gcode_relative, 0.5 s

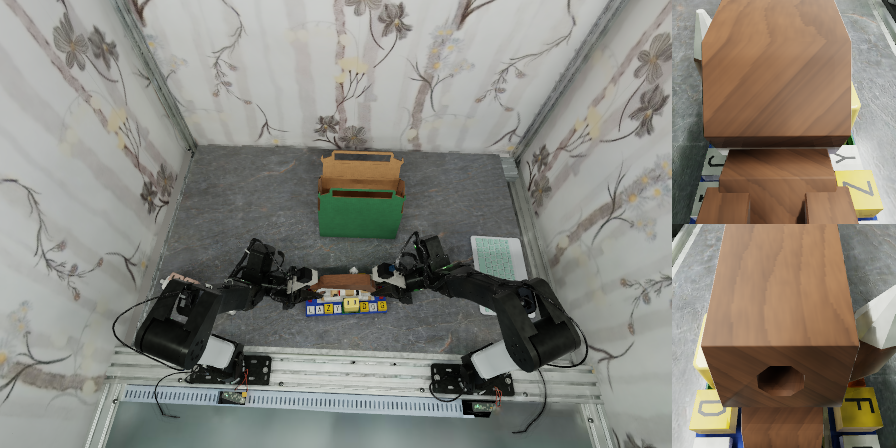R 209 -60 62, -7 85 -52, 100 8 -1, 22. L 198 94 56, 5 -92 -40, -100 -5 -1, 23. Camera -122 33 974, 50 2 -86, 4 -100 0

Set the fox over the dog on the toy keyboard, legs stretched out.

T1 G91 G1 X0.6 Y-0.2 Z0.4 A-0.3 B0.1 C-0.2 S0.0
T2 G91 G1 X-0.4 Y1.3 Z0.8 A0.6 B0.2 C0.2 S0.0
